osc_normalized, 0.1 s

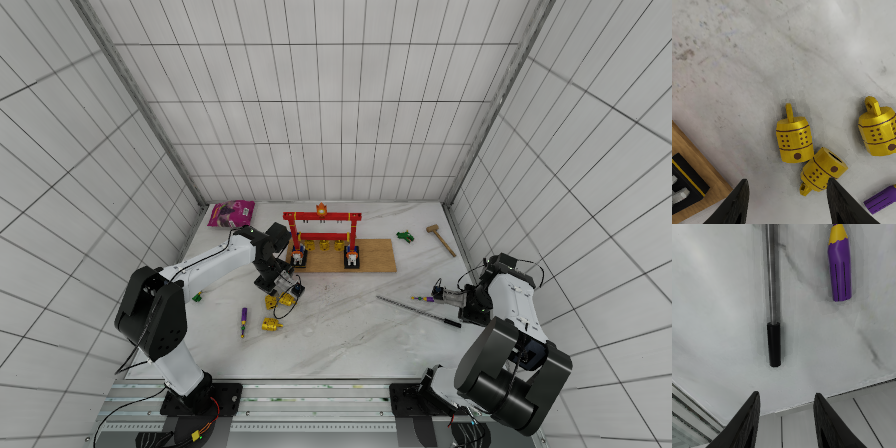R 202 -442 76, 5 -4 -100, 93 -37 6, 39. L 283 119 77, -8 -15 -99, -85 52 -1, 58. Camera -47 -62 794, 64 1 -77, 0 -100 -1

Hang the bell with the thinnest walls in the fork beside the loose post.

[0.000, 0.000, 0.000, 0.000, -0.002, -0.004, 0.18, 0.003, -0.001, 0.013, -0.009, -0.006, -0.003, -0.28]
